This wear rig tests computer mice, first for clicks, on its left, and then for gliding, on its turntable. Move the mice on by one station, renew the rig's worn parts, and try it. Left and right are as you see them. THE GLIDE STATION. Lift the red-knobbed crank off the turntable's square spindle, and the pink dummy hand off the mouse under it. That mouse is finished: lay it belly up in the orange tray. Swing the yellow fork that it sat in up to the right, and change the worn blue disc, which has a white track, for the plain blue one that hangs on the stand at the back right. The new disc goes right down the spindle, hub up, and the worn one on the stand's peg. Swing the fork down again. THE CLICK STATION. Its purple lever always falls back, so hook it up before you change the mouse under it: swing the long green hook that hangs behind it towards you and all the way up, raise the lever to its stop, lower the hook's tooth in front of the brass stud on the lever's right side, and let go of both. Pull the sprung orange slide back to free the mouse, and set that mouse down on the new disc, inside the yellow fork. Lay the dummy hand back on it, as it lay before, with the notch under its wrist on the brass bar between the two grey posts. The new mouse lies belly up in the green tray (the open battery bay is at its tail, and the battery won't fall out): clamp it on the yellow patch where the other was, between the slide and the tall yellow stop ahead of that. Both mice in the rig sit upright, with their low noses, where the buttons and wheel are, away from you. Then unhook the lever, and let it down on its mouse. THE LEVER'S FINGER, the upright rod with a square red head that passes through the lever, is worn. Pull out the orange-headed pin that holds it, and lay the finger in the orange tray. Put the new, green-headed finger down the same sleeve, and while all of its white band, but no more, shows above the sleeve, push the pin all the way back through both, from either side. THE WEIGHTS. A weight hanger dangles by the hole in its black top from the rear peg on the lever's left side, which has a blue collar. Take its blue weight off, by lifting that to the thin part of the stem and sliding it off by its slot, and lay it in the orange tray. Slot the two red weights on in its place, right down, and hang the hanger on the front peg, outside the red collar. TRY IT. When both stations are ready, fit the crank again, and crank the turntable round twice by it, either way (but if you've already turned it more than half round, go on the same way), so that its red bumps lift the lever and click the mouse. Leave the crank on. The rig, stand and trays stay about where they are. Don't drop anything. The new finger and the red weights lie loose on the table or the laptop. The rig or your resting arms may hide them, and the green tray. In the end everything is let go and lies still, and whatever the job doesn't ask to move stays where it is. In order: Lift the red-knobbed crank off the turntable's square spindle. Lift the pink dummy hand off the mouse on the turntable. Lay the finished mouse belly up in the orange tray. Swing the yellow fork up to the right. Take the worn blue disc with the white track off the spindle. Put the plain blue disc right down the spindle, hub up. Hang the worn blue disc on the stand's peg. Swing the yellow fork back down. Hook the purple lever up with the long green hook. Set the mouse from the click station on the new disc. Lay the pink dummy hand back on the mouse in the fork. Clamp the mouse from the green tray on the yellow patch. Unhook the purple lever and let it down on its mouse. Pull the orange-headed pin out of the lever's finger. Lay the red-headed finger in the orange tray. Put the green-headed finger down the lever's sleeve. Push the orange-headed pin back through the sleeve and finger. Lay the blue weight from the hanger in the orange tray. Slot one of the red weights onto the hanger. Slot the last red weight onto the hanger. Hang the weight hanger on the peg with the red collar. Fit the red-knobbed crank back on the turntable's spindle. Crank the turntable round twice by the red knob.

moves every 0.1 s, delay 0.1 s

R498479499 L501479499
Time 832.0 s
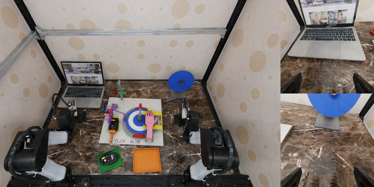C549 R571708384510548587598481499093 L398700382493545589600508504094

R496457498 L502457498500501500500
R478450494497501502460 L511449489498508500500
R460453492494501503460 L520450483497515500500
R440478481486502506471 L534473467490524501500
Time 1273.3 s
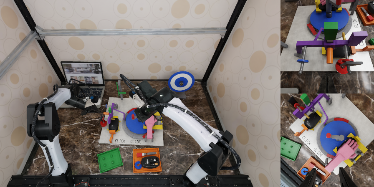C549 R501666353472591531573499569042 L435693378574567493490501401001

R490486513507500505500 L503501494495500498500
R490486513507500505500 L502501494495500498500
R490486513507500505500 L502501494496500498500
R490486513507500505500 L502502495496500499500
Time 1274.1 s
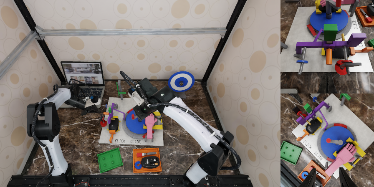C549 R499662355469588535573499568042 L436693377575566493490500400001

R498501504 L502502495496500499500
R497501504 L502502495496500499500
R498501504 L501502496497500499500
R498501504 L501502497
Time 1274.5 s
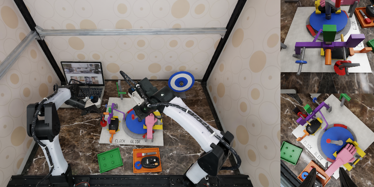C549 R499662355468588535573499568042 L436693377575565492490498400001

R497501504 L501502498
R497501504 L501502499
R497501504
R497501504
R497501504 L504505499
R498501504 L507508499
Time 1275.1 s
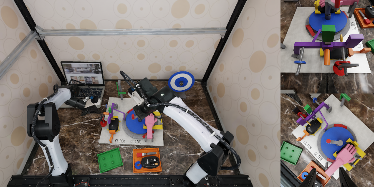C549 R499662355468588535573499568042 L436693376575565491490498400001

R499501503 L508509500
L510508502
L510504503501500499500
L509501503501500498500
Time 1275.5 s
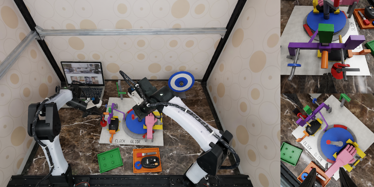C549 R499663356468588536573499568042 L438696375576565489491495401001

L508498504
L509498503502501498500
L510498502502501498500
L511497502502501497500
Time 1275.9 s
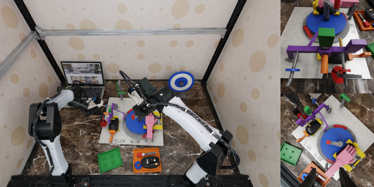C549 R499663356468588536573498568042 L440696375576564489491494401001

L510497502502501497500
L509497502502501497500
L508497502503502497500
L508497502503502497500
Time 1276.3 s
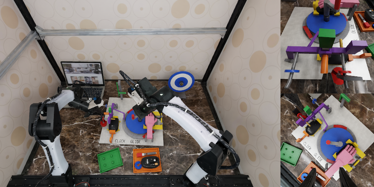C549 R499663356468588536573498568042 L440696375577563489491493401001

L502498503503501498500
L496499503503501499500
L490500504503501500500
L485501504503501501500
L479497505503501502538
L475491506504501502538
L472480506504501502521
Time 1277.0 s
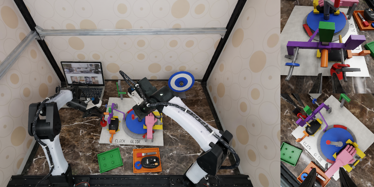C549 R499663356468588536573498568042 L437696375577563489492493401029

L470473503503502503500
L468468500502503503500
L468468497501503503500
L477480493499504503500
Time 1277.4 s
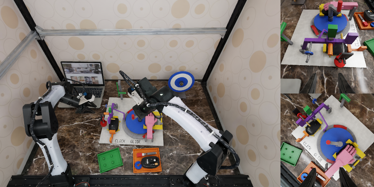C549 R499663356468588536573498568042 L428686378578563494494497400039

L487492491498504503500
L495501491498504503500
L496503495499504504500
L496503497500503504500
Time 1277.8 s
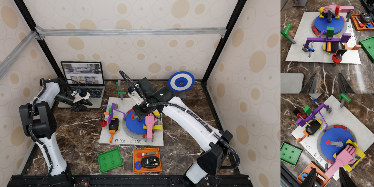C549 R499663356468588536573498568042 L424682377578562492493496400039

L496503498500503504500
L496503499501503504500
L496503499501503504500
L496503499501503504500
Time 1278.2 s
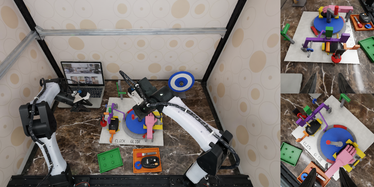C549 R499663356468588536573498568042 L424682376578562491493495400039

L496503500501503504500
L496503500501503504500
L496503500501503504500
L496502500502503504500
L496502500502503504500
L496502500502502503500
L497501500501502503500
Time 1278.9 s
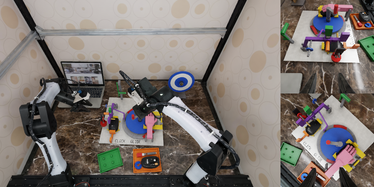C549 R499663356468588536573498568042 L424682376577563491492495400039

L497501500501502503500
L497501500501502502500
L497501500
L498502500
L498501500
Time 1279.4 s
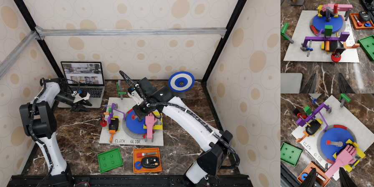C549 R499663356468588536573498568042 L424682376577563491492495400039

L498501500
L498501500
L498501500
L498501500
L498501500
L498501500
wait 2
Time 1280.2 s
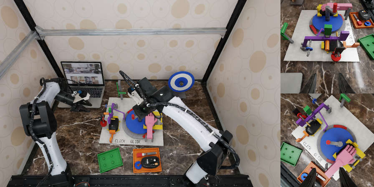C549 R499663356468588536573498568042 L423683376576564490491496401039

hold
hold
hold
hold
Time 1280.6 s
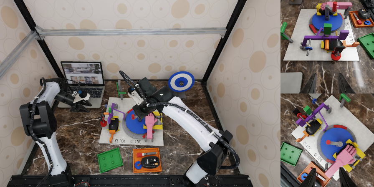C549 R499663356468588536573498568042 L423683376576565490490496401039

hold
hold
hold
hold
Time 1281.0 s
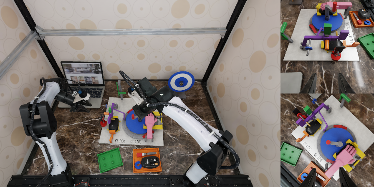C549 R499663356468588536573498568042 L423683376576565490490496401039

done
